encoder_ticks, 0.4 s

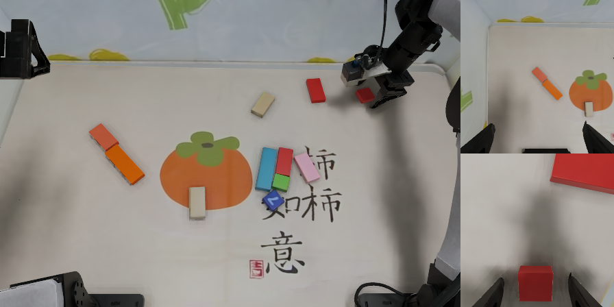R joints -5 146 126 -76 -13 -112, 466 -285 15, -8 24 -97, 96 28 -1, 66. L joints 12 78 98 -85 8 12, 275 319 310, 43 -3 -90, -2 -100 2, 92. Camera -3 45 619, 45 -1 -89, 0 -100 2
1990,3707,3477,1184,1902,771,66,2186,2940,3164,1076,2133,2182,92

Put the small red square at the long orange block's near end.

1991,3701,3469,1192,1901,767,23,2186,2940,3164,1076,2133,2182,92
